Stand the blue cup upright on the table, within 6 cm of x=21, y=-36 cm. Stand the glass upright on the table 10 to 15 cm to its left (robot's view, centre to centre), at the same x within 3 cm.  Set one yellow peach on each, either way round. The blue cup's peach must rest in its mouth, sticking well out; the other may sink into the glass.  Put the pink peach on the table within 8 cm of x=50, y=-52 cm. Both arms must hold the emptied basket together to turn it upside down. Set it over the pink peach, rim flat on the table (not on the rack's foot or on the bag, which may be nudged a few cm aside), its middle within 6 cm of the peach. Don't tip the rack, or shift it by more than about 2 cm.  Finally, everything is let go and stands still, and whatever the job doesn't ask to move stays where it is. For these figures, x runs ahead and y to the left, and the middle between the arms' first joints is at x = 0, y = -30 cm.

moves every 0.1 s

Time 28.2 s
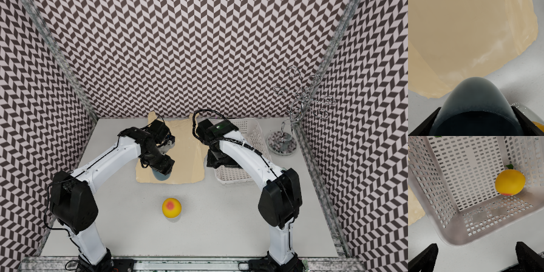C551 R522684362528594519594477476095 L456693366510598517586500449078

R532505516505518496500 L534476477504509497500
R533508517504518495500 L535474478505510497500
R532511515503517494500 L534473480505510496500
R531513514503517494500 L536472479506510496500
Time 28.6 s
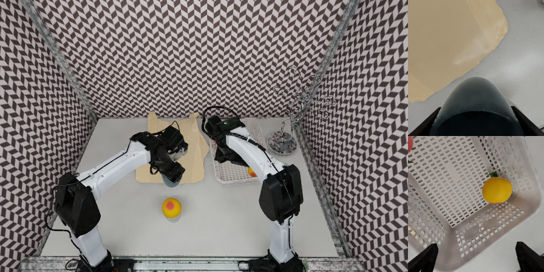C551 R531687368534593517588476458095 L467691358512598515579500439078

R531511513503517494500 L535473478505510496500
R529509513503516494500 L533475478505510496500
R525507511502513495500 L533475475504511496500
R520504508502510495500 L533477474504511497500
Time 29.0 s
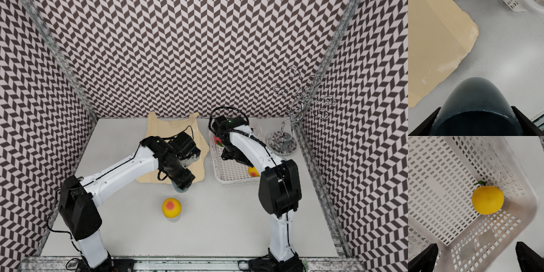C551 R538692371539591512579473445095 L478689350515598515571500429078

R515499507503508496500 L532478474503511497500
R511496505503505497500 L532480472503511497500
R509494504502503497500 L532483472502511498500
R507494503502502497500 L529485472502511498500
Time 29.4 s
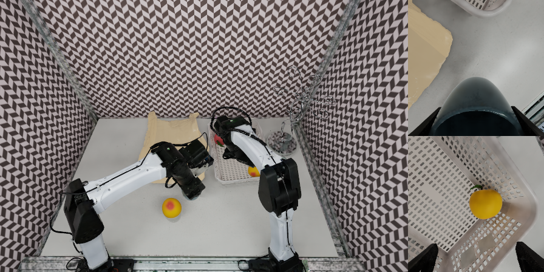C551 R540693372541591512577473442095 L488686340518598513560500420078

R507494502501501497500 L531487472502512498500
R506494502501501497500 L531489471502512497500
R506494502 L526490476502510497500
R506494501 L521503482502508497500
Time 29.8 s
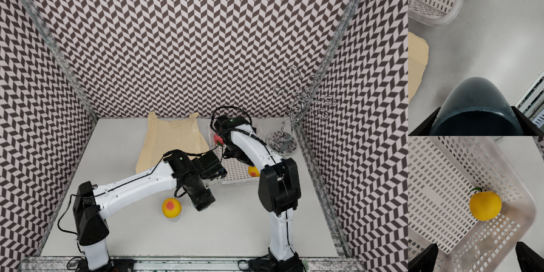C551 R540692373542590513576473441095 L496687331518598510550500414078

R505495499 L517514487502506496500
R504497498 L513514493502504496500
R502498498 L510522495502503497500
R500499498 L510521499503502495500
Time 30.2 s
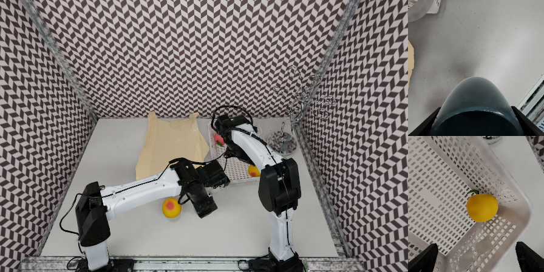C551 R542691373543589512575472441095 L497695328517598509548500412078

L509523501503501495500
L509518501503501495500
L511512502504501494500
L512507503504501494500
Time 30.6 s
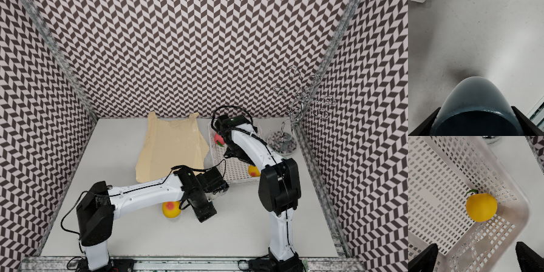C551 R542691373543589512575471441095 L497704328517598509548500412078

L510505502503501494500
L509503502503501495500
L508503501503501496500
L507502501502501496500
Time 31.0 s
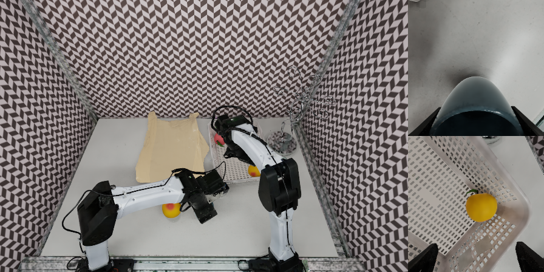C551 R542691373543589512575471441095 L498708328519598510548500412078

L507502500502501496500
L506502500502501497500
L506500500502501497500
L506497500502501497500
